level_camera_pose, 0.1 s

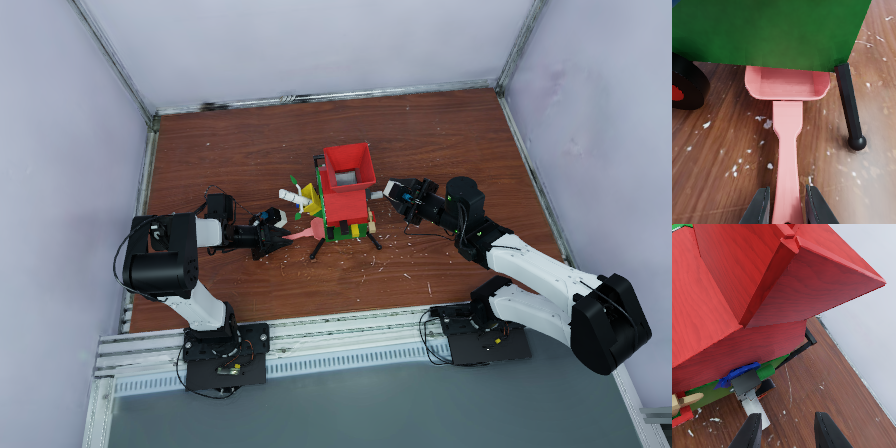R 114 752 480, -72 27 63, 43 -54 72, 29. L -149 903 429, 84 50 22, 25 0 -97, 19. Camera 936, -2 89 46, 100 2 0
R528688370428527563543446572029 L463726357584550522525500403019

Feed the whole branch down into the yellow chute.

L463724357584550522525499403017
